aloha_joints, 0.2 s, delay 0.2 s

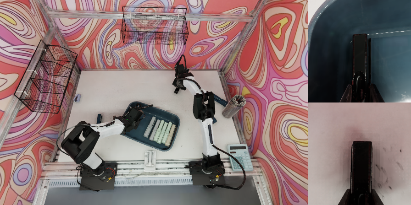R joints 13 144 122 -43 11 38, 578 -205 24, 45 -9 -89, -43 -89 -13, 25. L joints -41 90 42 -11 -23 -7, 300 130 38, 60 -1 -80, -37 -89 -26, 26. Camera -156 26 980, 52 -3 -85, -2 -100 3
[-0.721, 1.571, 0.725, -0.193, -0.405, -0.129, 0.28, 0.229, 2.508, 2.138, -0.749, 0.184, 0.670, 0.26]

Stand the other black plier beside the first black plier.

[-0.720, 1.593, 0.699, -0.196, -0.397, -0.133, 0.43, 0.230, 2.508, 2.118, -0.738, 0.182, 0.672, 0.08]
